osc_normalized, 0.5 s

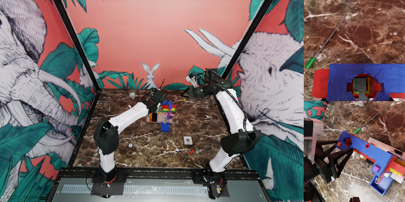R 377 -132 329, 32 71 -62, 42 -70 -58, 0. L 400 40 199, 68 -1 -73, -3 -100 -1, 61. Camera -129 56 874, 64 -1 -77, 1 -100 1

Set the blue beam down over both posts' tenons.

[0.000, 0.000, 0.000, 0.000, 0.000, 0.000, 1.00, 0.003, -0.004, -0.068, 0.000, 0.000, 0.000, 0.03]
